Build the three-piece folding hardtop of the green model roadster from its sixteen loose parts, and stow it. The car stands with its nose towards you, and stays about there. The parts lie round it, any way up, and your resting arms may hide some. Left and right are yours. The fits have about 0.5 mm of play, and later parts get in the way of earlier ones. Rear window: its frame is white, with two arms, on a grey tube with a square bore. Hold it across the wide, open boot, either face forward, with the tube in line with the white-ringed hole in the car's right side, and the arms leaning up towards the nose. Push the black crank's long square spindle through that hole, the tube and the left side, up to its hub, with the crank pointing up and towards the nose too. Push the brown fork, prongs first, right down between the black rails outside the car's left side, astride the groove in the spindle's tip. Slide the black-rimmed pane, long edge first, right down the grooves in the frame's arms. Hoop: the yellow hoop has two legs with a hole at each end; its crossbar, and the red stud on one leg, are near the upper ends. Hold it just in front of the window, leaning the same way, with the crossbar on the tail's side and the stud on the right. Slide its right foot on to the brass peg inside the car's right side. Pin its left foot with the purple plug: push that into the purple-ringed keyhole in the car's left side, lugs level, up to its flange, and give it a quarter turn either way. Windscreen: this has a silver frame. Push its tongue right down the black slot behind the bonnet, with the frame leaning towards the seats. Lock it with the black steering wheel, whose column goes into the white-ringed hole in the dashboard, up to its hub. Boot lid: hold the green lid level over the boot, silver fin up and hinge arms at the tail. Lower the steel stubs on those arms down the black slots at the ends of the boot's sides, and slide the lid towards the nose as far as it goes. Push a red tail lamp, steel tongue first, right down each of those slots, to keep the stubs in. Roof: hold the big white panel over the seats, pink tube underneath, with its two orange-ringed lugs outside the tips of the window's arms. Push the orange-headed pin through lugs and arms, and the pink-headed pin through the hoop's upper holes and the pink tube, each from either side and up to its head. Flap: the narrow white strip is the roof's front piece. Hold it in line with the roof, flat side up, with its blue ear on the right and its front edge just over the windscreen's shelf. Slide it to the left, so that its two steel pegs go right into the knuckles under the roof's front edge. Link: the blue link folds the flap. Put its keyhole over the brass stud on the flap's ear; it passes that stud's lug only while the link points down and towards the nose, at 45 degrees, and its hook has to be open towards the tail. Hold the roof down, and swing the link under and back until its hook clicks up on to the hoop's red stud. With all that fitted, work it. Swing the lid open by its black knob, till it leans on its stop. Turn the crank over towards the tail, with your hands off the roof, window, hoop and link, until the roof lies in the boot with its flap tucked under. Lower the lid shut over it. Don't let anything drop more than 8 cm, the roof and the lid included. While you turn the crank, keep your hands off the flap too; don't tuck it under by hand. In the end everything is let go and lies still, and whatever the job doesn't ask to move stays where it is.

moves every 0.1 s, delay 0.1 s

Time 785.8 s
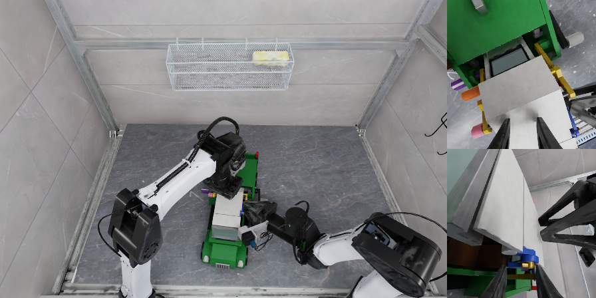C550 R515690355423517561504405532033 L500683359514599504586490449031

R501501500 L501470507504500498500
R501500499499500500500 L501470506504500498500
R508499495 L498476510500494495500
R515498491 L495480515497488491500
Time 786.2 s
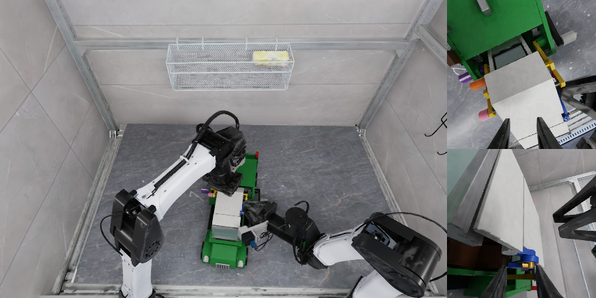C550 R515690355423517561504405532033 L500677359514599505586490450031

R520495487 L492486519494483488500
R522492486 L493489520493481485500
R521495485 L497489519493480484500
R522500486 L500489519493480482500
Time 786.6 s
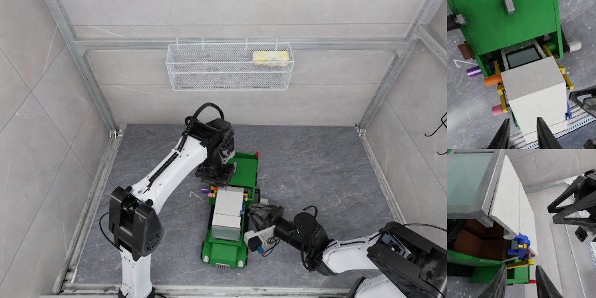C550 R520686350422514561506405530033 L495677363521598499592480467031

R525514500491503497500 L502490519494481482500
R528525513484506497500 L502491521494481482500
R523528516483506496500 L504493517496485486500
R522532516479506497500 L504495516496486486500
